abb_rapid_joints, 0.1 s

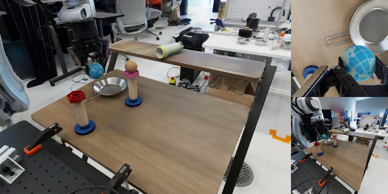R joints 29 27 -8 -116 -1 139 125, 554 198 123, -3 -9 -100, 97 -23 0, 49. Camera 185 -321 401, 65 53 -55, 61 -79 -4
MoveAbsJ [28.9,27.2,-8.1,-115.6,-0.5,139.3,125.3], vmax, fine, tool0;
g_MoveTo 49.1;

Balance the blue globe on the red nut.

MoveAbsJ [32.0,18.3,-11.0,-125.0,-5.8,137.2,130.6], vmax, fine, tool0;
g_MoveTo 9.4;
